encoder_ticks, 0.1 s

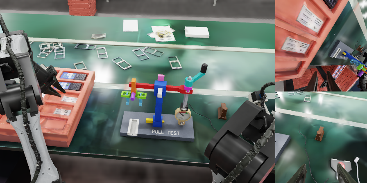R joints -44 81 40 -3 -43 -39, 329 -356 136, 85 13 -51, 20 -98 8, 54. L joints 28 118 108 -86 32 -3, 368 300 167, 18 -51 -84, 50 -69 52, 18. Camera -262 -45 730, 76 8 -64, 10 -99 0
1548,2973,2505,2010,1560,1603,54,2371,3385,3275,1065,2415,2015,18

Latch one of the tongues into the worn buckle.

1503,3025,2465,2102,1517,1561,55,2397,3392,3291,1095,2364,2113,18
